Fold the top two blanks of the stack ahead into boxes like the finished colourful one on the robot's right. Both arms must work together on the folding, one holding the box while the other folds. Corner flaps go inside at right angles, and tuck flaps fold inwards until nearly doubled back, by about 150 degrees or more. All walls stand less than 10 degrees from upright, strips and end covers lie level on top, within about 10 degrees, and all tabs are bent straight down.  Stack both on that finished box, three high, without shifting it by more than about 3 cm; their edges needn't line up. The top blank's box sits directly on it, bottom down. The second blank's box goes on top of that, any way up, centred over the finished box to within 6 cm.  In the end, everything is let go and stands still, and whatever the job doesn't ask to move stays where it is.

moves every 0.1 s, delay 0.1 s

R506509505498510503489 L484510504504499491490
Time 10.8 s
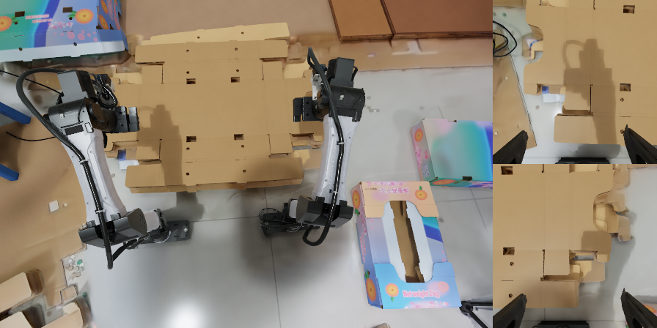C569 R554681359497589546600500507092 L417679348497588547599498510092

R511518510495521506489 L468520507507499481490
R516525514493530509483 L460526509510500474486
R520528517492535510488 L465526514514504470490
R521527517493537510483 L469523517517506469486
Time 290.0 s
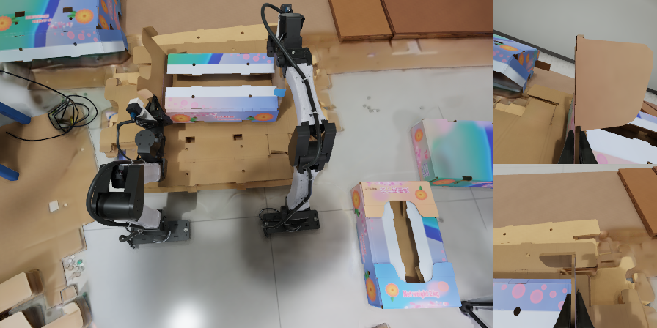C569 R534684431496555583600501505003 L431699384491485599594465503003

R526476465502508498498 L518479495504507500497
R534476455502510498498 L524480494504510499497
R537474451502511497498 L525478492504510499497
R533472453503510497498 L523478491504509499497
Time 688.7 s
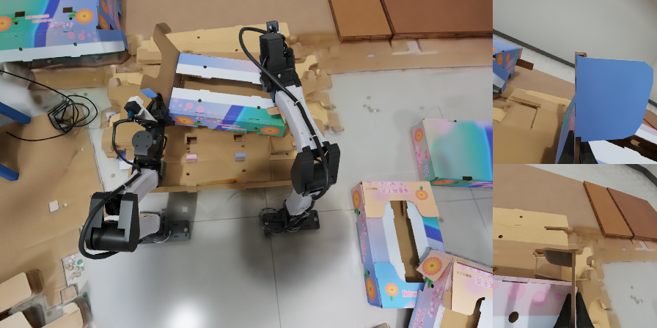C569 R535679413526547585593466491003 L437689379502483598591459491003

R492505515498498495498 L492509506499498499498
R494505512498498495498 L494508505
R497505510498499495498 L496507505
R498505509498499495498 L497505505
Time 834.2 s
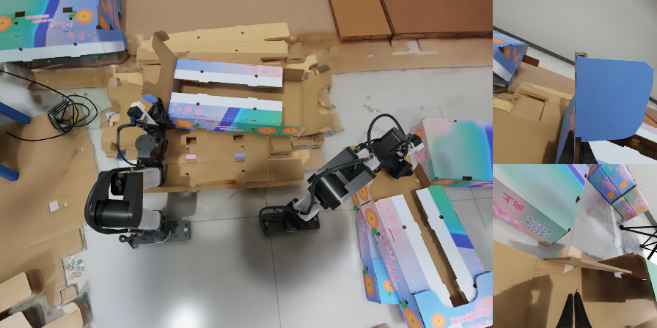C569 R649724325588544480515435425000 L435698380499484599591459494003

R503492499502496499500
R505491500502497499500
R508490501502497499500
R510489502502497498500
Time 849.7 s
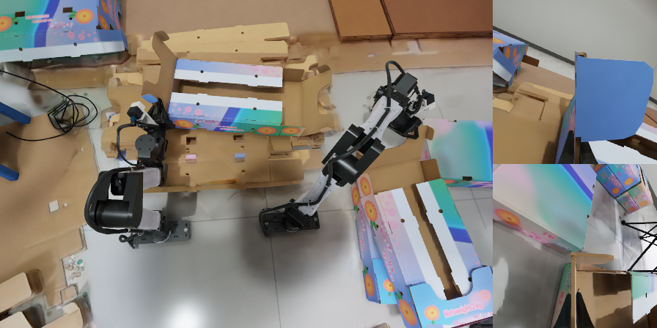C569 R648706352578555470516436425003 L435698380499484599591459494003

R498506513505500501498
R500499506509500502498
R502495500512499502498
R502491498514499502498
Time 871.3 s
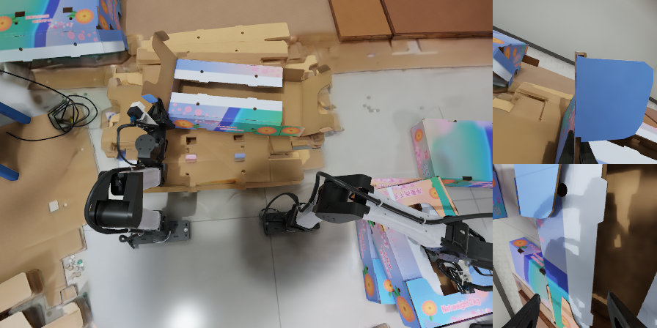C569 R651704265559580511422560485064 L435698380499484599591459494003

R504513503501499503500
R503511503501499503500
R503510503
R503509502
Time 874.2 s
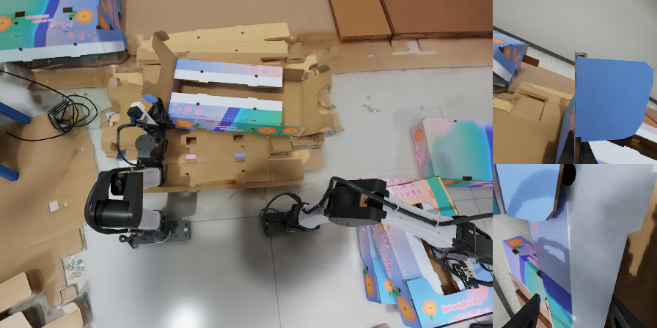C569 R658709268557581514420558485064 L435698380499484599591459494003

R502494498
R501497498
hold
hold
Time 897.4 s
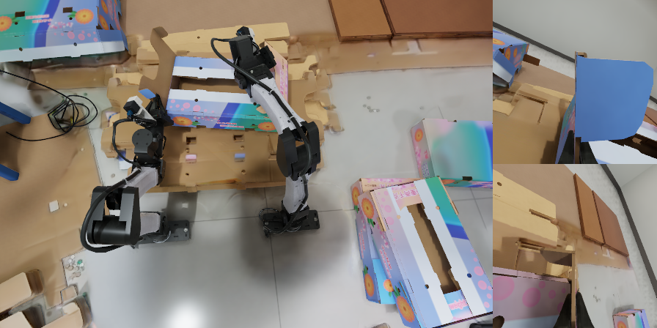C569 R527686419547540579569428495003 L435692381499487599590457496003

R502479503500500508498 L500471503500500497497
R502480503500500507498 L501472503499500497497
R501481503500500507498 L501472503
R501484502500500507498 L500475502500500498497
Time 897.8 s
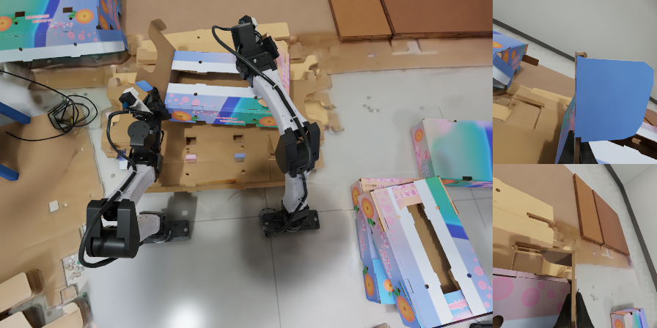C569 R528678420546543578571430496003 L435685382499490599590456496003

R501487502501500507498 L501479502
R500493501501500506498 L501483501500500498497
R500496501500500506498 L501487501
R499499501500500505498 L501491500
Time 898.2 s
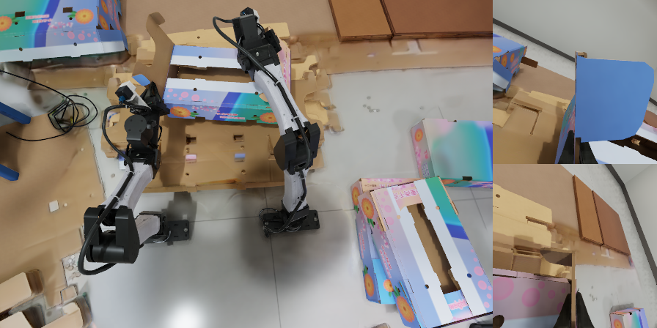C569 R529674420545544577573432496003 L435680382499490600589455497003

R499500501501500505498 L501493500
R500502500500500504498 L501494500
R500502500500501504498 L501494500
R500502500500501504498 L501494500
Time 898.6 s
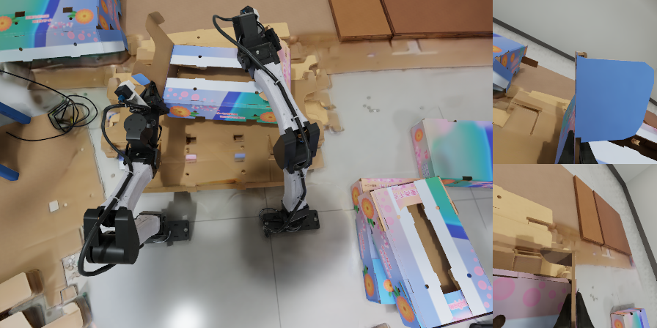C569 R528673420545545577573432497003 L435679382499491600589455497003

R500502500501500504498 L501494500
R501501500501500504498 L501495500
R501502499 L500497500
R502501498 L500498500
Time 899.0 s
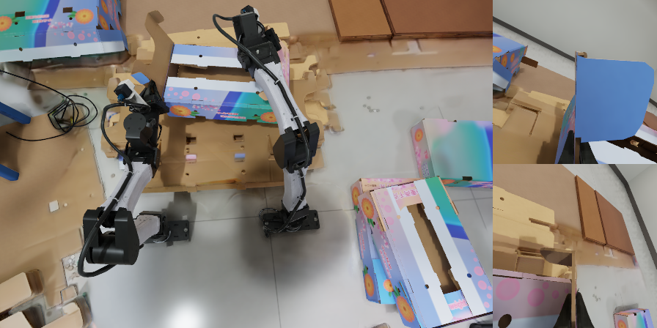C569 R528673421543546577575434497003 L435678382498491600589454497003

R502501498
R502500498
R502499498
R503498498
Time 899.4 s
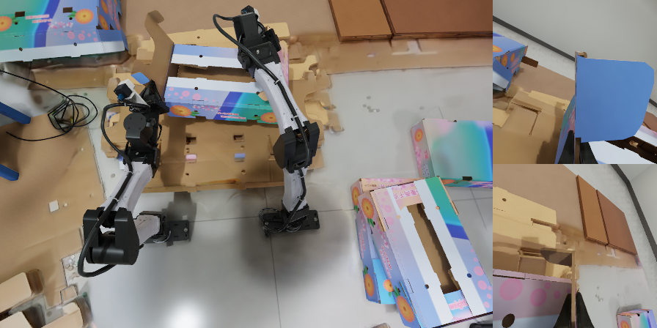C569 R528674421543547578576436497003 L435678382498491600589454497003

R503498498
R503497498
R503496498 L500498500
R502496498 L500498500
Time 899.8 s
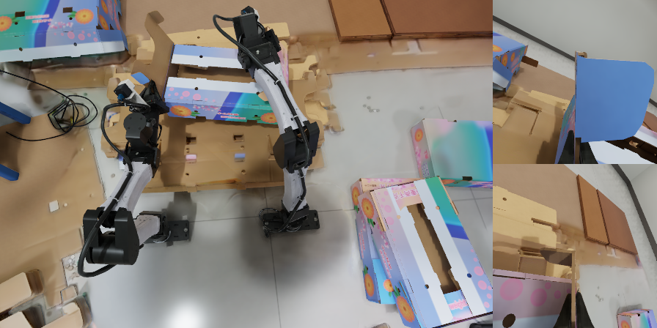C569 R528675421543547577576436497003 L435678382498491600589454497003

R502496498
R502497498
R501498498
R501498499
hold
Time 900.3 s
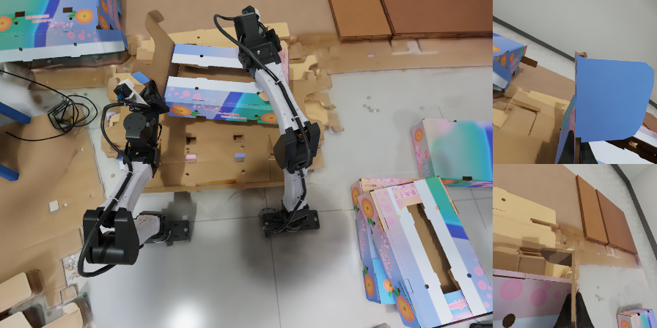C569 R528674421543547577577436496003 L435678382499491600588453497003

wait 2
R503498496500501499498 L502499499500501500498
R507496493 L505497498500502499497
R513493487500503499498 L509494496500503499498
R518492483499504500498 L512492495500504499498
R523491477499506500498 L516491494500505499497
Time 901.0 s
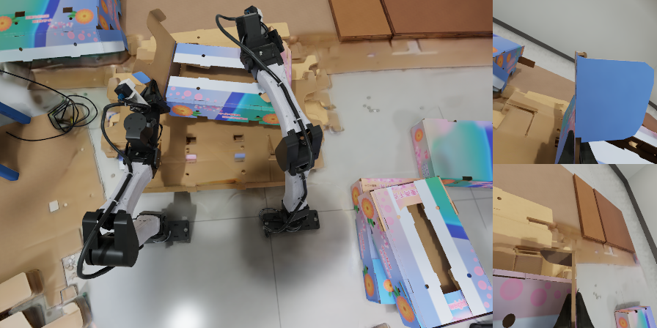C569 R531672418544546577576436494003 L437676382501490599588453495003

R527491473499507500498 L519490494499506499498
R529492470499507500498 L520488494499507499497
R529491470500507501498 L520487494500507499497
R529491470500508501498 L520489495500507499497
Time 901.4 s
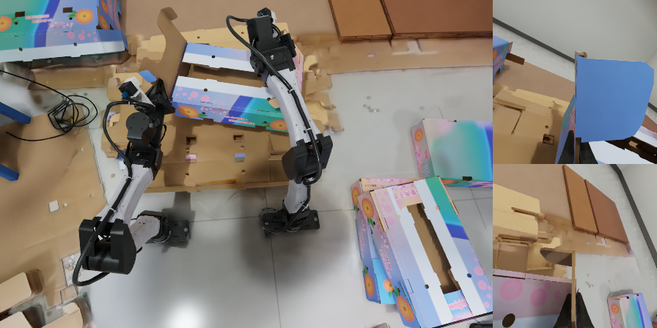C569 R540667409550546574576436489003 L444672379508490599587452488003

R528493470499508501498 L521491496499508499497
R527495471499508500498 L521491497498508499497
R526496471499508500498 L522491496498508499497
R526495471499508500498 L523493496499507499497
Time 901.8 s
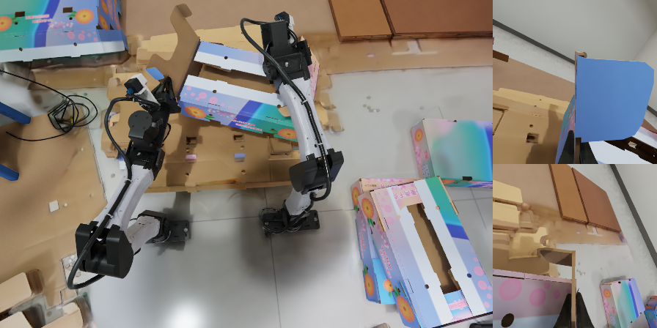C569 R551662398556546569575436481003 L451668378517490598585452480003

R527494470499508501498 L523494495499507499497
R527496471499507501498 L524494495498507499497
R526498472499507501498 L524494494498507499497
R526499472499507501498 L524495494498506499497
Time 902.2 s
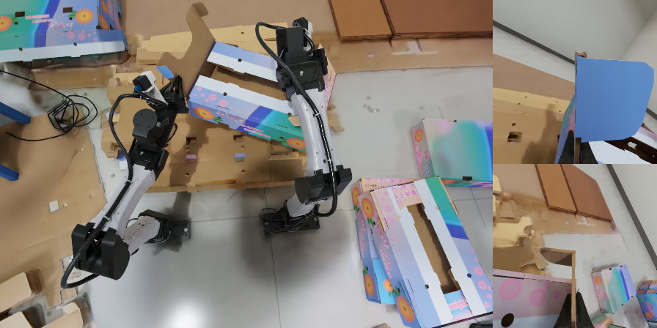C569 R561658386562546564573437474003 L460664376526489596583451472003

R526499472499506501498 L525497493498506499497
R526500473499506501498 L526498493498506499497
R526501473498506502498 L526499493497506498497
R526503474498506502498 L527502493497506499497
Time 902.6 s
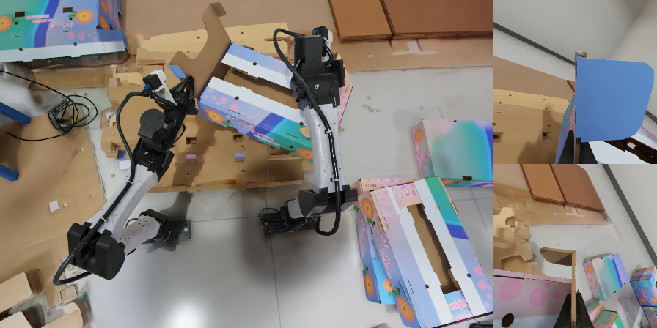C569 R571655375567545559571437468003 L469661373533488594580450465003

R526505475498506502498 L527503493497506499497
R526507475497506501498 L528504494497506499497
R526508475497506501498 L529505495496505499497
R527509476497506501498 L530506496496506499497
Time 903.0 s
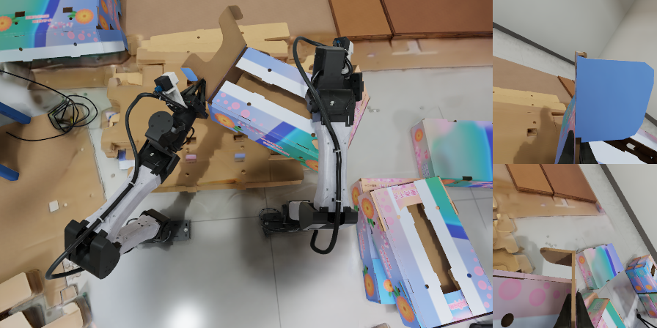C569 R580653363571545554569439461003 L478659369540488591576450459003

R527508477497506502498 L530506496496506499497
R527508478497505502498 L531506496496506499497
R527507479498505502498 L531506496496505499497
R525508481498504502498 L530506496497505499497
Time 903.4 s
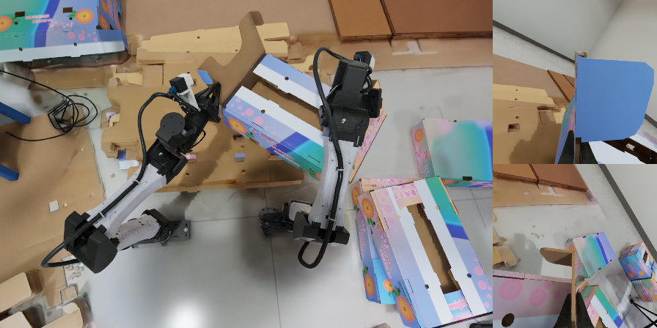C569 R590653351575546547565439456003 L489659366548489587572448454003

R521507487498503502498 L525506497497504499497
R517508492498502503498 L521506499497503499497
R511509501498500503498 L513506502497501500497
R510509503499500503498 L511506502
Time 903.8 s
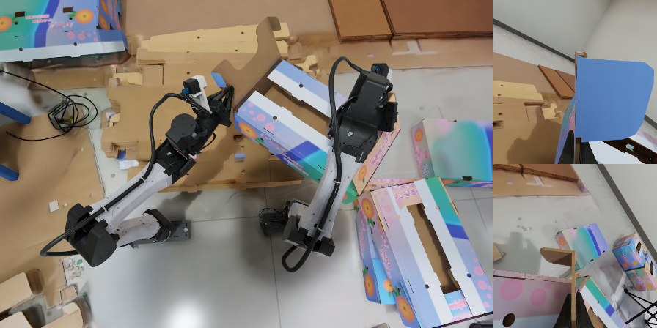C569 R597653342578546542562438452003 L497659363553489584569448449003

R509509504499500503498 L511506502497500500497
R510508502499500503498 L512507502
R509508503 L510507503497500500497
R508508504 L508507503
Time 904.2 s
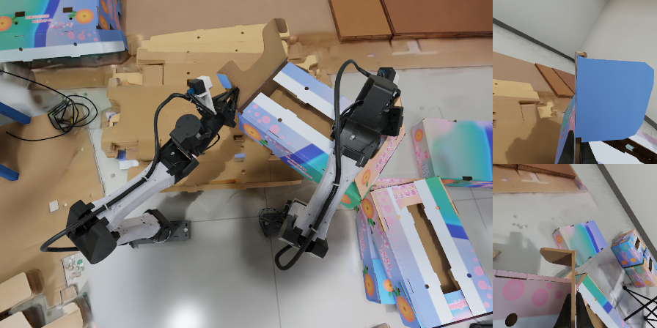C569 R600653339579546541561439450003 L500659362555489583567447448003

R508508505499499503498 L508507504497500500497
R508508505 L508507504
R508508506499499503498 L508508504
R506508507 L506508504498500500497
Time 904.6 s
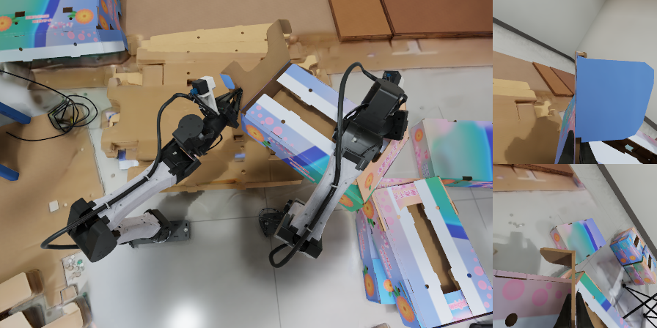C569 R602653336579546539561439449003 L502658362556490582566447447003

R504508510 L504508505
R503508511499498502498 L503508505
R503509511499498503498 L503508505
R503509511498498503498 L503509505
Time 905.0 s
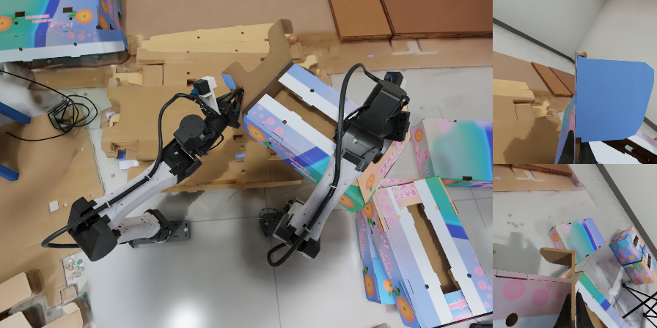C569 R603652336580546539561439449003 L503658362557489582566447447003

R503509511498498503498 L503509505
R502508510499498503498 L502508504
R501506508 L501506503
R500505506 L500502501
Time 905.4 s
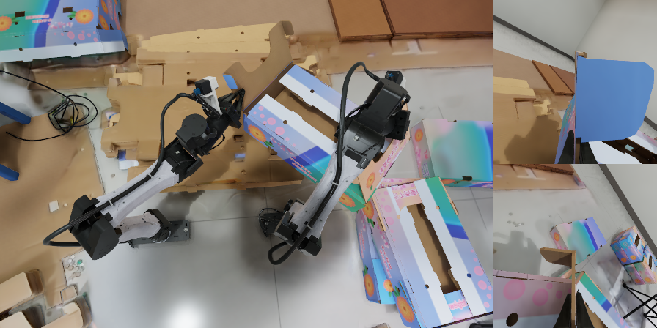C569 R603653337579547539562439450003 L504660363556490582566446448003

R499503504
R499503502
R499502502
hold
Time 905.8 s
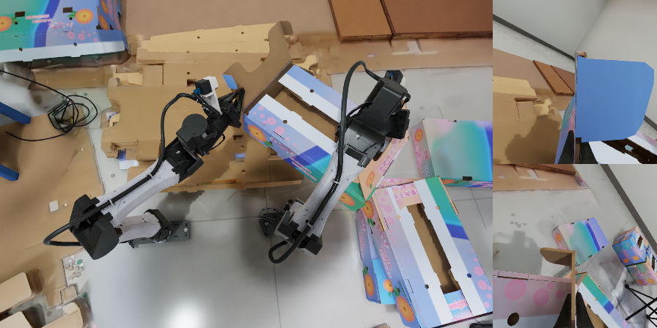C569 R603654338578548540563440450003 L503660363556491582567446449003

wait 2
R509500489499502500498 L512500496499502500497
R519500477499505500498 L523500493499505499497
R525499468499506500498 L532499490499507499497
R526496465500506499498 L533495489500507498497
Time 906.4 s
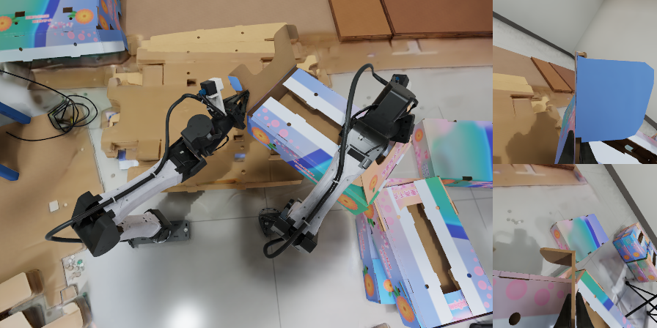C569 R607655334578550537562441448003 L508662362559493581565445448003

R526494464501506498498 L533491488501507498497
R525494465501506498498 L533490488501506498497
R525495466501506498498 L534492488501506498497
R525495467501506498498 L534493489500506497497
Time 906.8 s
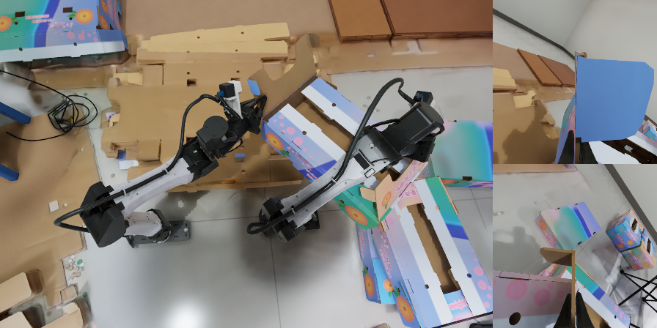C569 R617655321581551530558442443003 L520662358565493575560445442003

R526496468501506499498 L534496489500506498497
R527496468501505499498 L534496489500506498497
R527494467501505499498 L535495489500506498497
R526491466501506498498 L535492488500506497497
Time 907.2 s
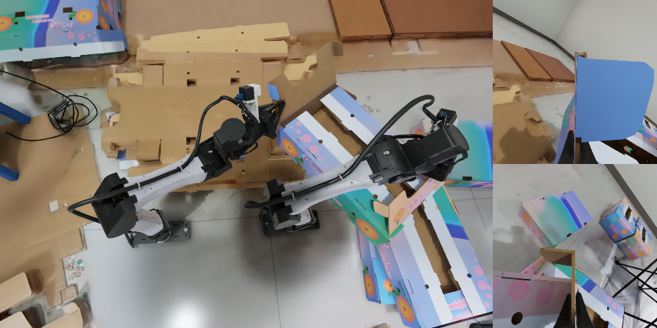C569 R626657310582552524554444437003 L533663354571494570555444438003

R525488467501506497498 L536491488500506496497
R524487466500506496498 L536491487500507496497
R524487465500506496498 L537491487500507496497
R524487465500507496498 L538492487500507497497
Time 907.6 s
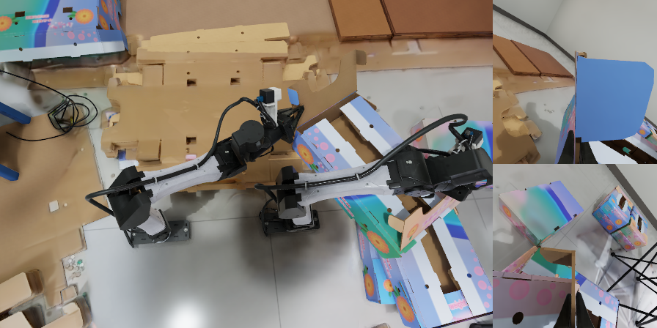C569 R636658298583552518549445432003 L546663351577494564550443435003

R524487465500507496498 L539493486500507497497
R524488464499507497498 L539494486499507497497
R524488463499507497498 L540495485499508498497
R524489463499507497498 L541495486499508498497
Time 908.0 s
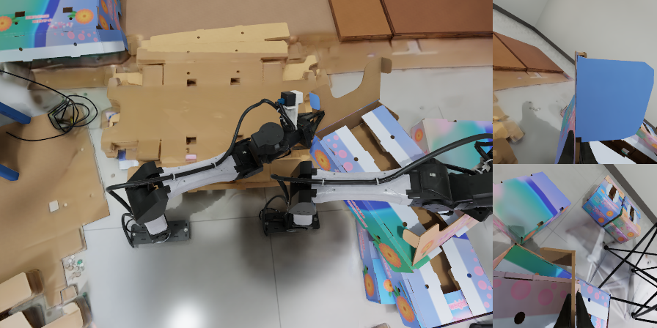C569 R645658286585552512543446428003 L559662347581493558544442432003

R524489463499507497498 L541496485499508498497
R523488464499507497498 L541497485499508498497
R523488464498507497498 L541498484499508498497
R523489464498507497498 L542498483499508498497
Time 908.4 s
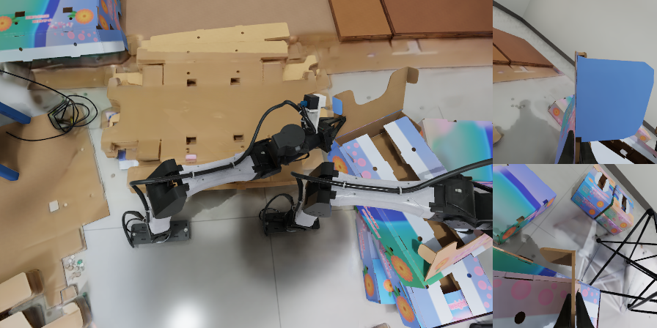C569 R653658274585552505537447424003 L573663342586493551537440429003

R524490465498507497498 L542498482499507498497
R524490465498506498498 L541498481499507499497
R515490477498504498498 L527498486499505499497
R513490479498504498498 L523499487499504499497
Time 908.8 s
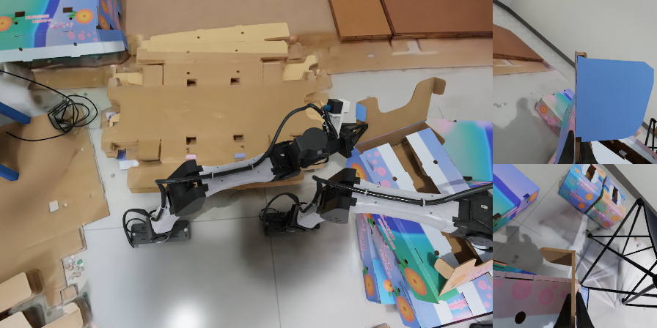C569 R662659263585553499532447421003 L587663337589493545532439427003

R513489480499503497498 L522498488500503499497
R514489478499504497498 L525498486500503499497
R510492484499503498498 L517501489
R508493487 L514503491500502500497
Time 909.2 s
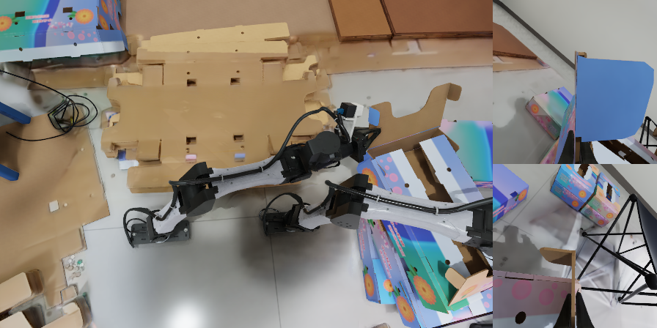C569 R667658257585552496529447420003 L594663334591493542529438427003

R507490488 L513500492
R507490487499502498498 L514499491500502499497
R506492489 L512501492
R505493491 L510501494
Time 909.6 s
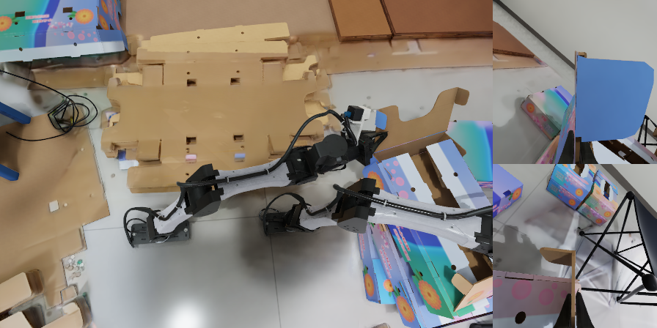C569 R670658254585552495527447420003 L598663332591492540527438427003

R504493492 L509501494
R504492492499502499498 L509500493500502500497
R505493491 L509500493
R504494492 L508500494
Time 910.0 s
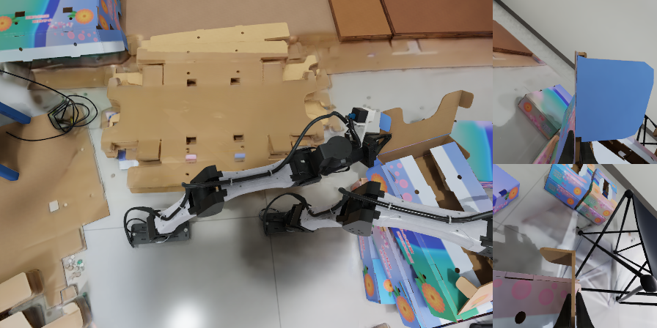C569 R672658252585552494527447419003 L601663331591493540527437427003

R502494494 L506501495
R500493496 L504500496
R499492497 L502500497
R499492497 L502500497
